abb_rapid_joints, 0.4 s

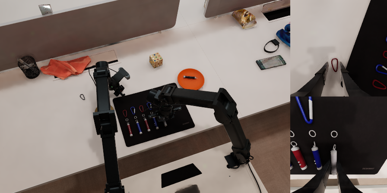R joints 43 121 95 -62 1 45, 296 -27 25, 2 0 -100, -4 -100 0, 12. L joints -9 153 149 -69 23 55, 544 132 30, 16 -44 -89, -93 -36 1, 30. Camera -238 265 1246, 49 -17 -86, -33 -94 0
T_ROB_R: MoveAbsJ [43.4,121.3,94.9,-62.4,1.3,45.3], vmax, fine, tool0;
T_ROB_R: g_MoveTo 12.1;
T_ROB_L: MoveAbsJ [-8.6,153.0,148.6,-69.1,23.1,55.0], vmax, fine, tool0;
T_ROB_L: g_MoveTo 30.5;

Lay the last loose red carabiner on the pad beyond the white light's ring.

T_ROB_R: MoveAbsJ [43.5,121.9,94.8,-62.2,1.8,45.2], vmax, fine, tool0;
T_ROB_R: g_MoveTo 0.0;
T_ROB_L: MoveAbsJ [-8.6,153.0,148.5,-68.9,23.3,55.0], vmax, fine, tool0;
T_ROB_L: g_MoveTo 31.5;
